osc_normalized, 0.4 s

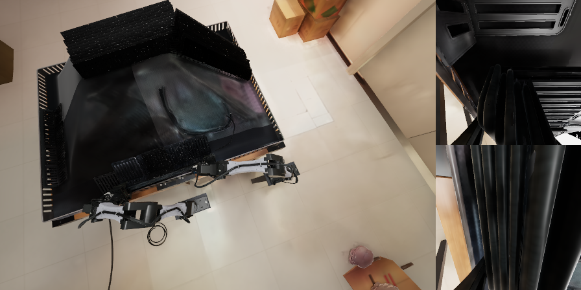R 236 132 101, 58 15 -80, 81 0 59, 49. L 234 622 106, 58 -22 -78, 80 -1 60, 51. Camera 41 133 1072, 26 -9 -96, -33 -95 0

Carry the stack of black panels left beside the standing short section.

[0.011, -0.002, -0.062, 0.000, 0.000, 0.000, 0.85, 0.007, -0.007, -0.063, 0.003, 0.004, 0.005, 0.74]
